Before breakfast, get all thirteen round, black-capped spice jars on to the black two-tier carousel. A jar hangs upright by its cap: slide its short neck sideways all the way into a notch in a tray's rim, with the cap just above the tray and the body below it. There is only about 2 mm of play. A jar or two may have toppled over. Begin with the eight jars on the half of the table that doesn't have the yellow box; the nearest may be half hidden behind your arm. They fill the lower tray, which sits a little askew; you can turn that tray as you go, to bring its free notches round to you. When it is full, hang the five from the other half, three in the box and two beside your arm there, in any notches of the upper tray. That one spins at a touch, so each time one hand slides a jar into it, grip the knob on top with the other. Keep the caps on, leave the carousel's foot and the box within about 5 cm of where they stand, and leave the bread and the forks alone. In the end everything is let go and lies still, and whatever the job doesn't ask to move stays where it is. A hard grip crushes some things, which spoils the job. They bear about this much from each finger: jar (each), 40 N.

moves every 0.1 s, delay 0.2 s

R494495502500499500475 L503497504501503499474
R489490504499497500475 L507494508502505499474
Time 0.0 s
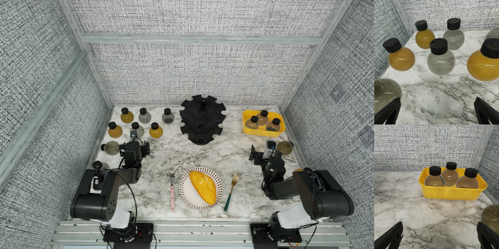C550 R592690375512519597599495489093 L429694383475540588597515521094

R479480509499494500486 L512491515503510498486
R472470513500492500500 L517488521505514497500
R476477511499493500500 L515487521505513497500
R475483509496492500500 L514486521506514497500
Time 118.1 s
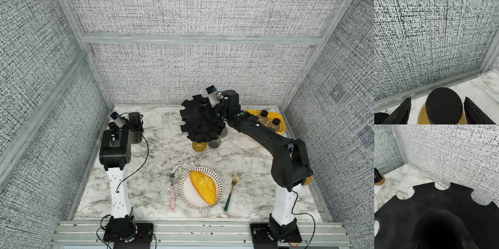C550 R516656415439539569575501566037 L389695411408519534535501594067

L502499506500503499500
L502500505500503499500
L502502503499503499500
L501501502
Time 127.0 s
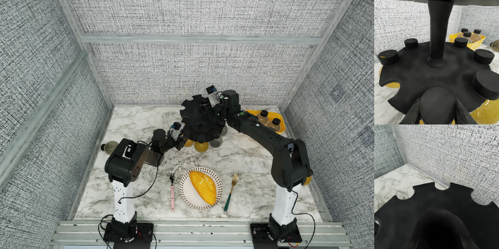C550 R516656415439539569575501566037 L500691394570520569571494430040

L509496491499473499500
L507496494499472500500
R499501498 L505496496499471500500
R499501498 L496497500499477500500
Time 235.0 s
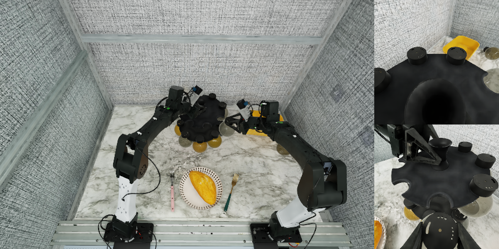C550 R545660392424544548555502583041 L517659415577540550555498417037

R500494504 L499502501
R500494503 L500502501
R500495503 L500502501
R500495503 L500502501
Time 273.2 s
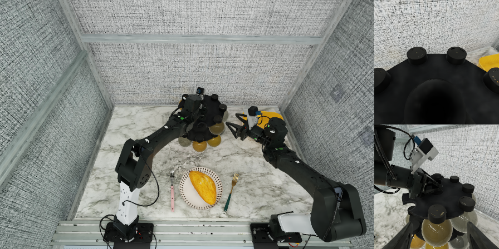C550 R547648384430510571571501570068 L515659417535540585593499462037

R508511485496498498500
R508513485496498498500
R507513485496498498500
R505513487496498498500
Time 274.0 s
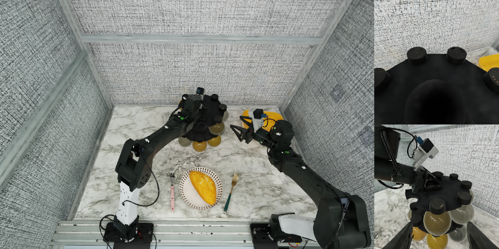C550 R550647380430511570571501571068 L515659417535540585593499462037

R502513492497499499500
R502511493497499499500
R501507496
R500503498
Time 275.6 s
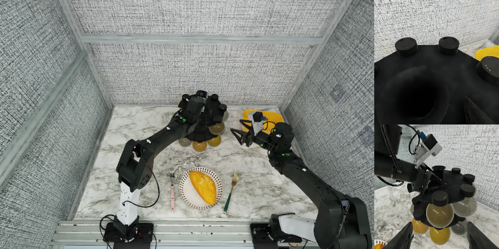C550 R551651378429514569570502571068 L518662414537544582591499459067

L484478480503498499500
L481470469503499498500
L483467473504499498500
L485467471504498498500
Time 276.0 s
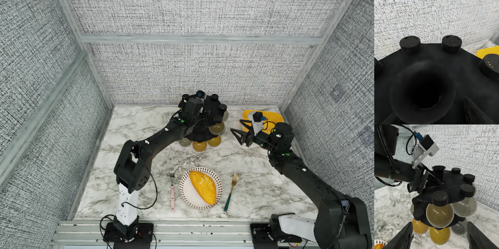C550 R551651378429514569570502571068 L514661410536544582592499460067

L485474468503498499500
L483483461
L489485470
L489482471
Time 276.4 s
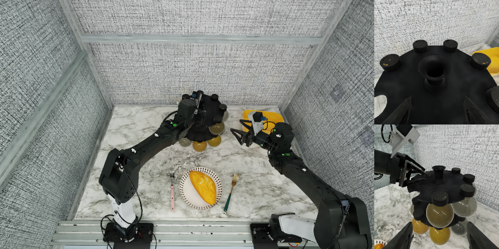C550 R551651378429514569570502571068 L508653399537541584592499460067

L488485473
L486491471
L488490473
L491492481
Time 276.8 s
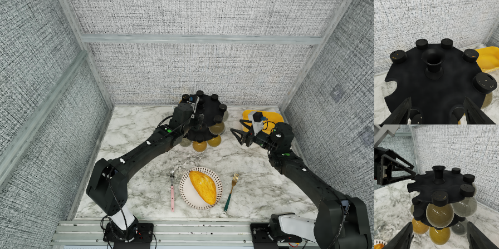C550 R551651378429514569570502571068 L506649393537540584592499460067

L492496484
L492499486
L492500485
L493497486
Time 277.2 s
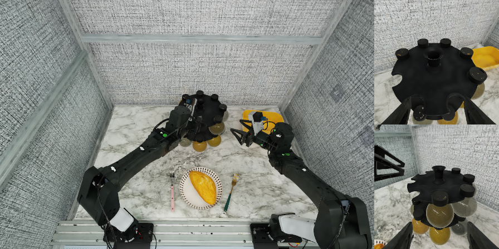C550 R551651378429514569570502571068 L504647387537540584592499460067

L493496486
L494496487
L494497487
L494497489
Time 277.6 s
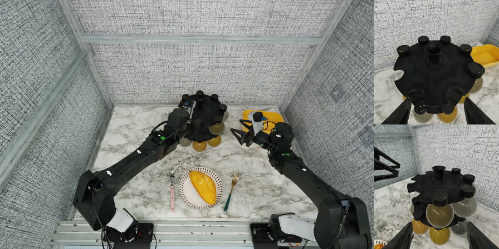C550 R551650378429514569570502571068 L503647385537540584592499460067

L495498492
L496499494
L497500495
L497500495
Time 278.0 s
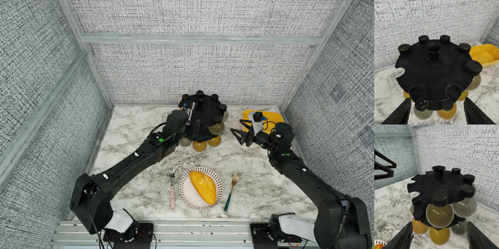C550 R551650378429514569570502571068 L502646383537539584592499460067

L497499496
L497498497
L498498498
hold
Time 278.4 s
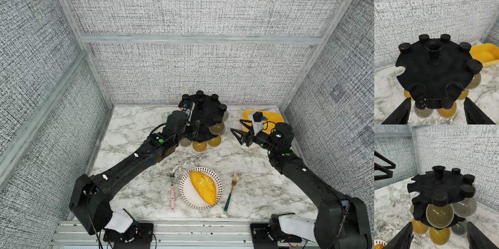C550 R551650378429514569570502571068 L501646382536540584592499461067

hold
hold
hold
hold
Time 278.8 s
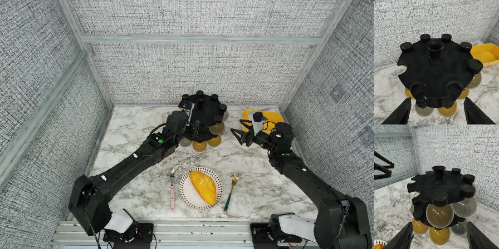C550 R551650378429514569570502571068 L501646382535540585592500462067

hold
hold
hold
hold
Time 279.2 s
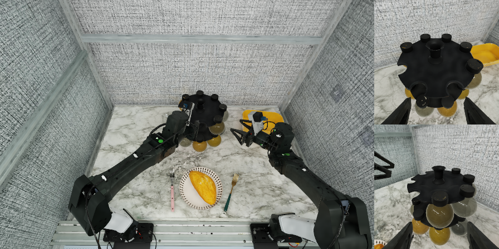C550 R551650378429514569570502571068 L501646382535540585592500462067

hold
hold
hold
hold
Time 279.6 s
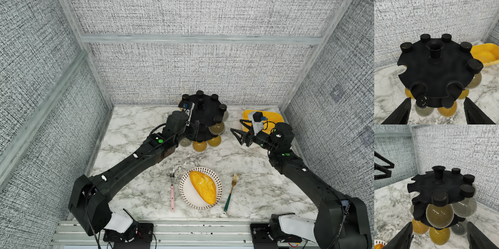C550 R551650378429514569570502571068 L501646382535540585592500462067

hold
hold
hold
hold
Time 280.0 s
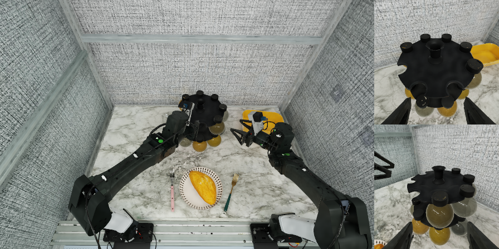C550 R551650378429514569570502571068 L501646382535540585592500462067

done
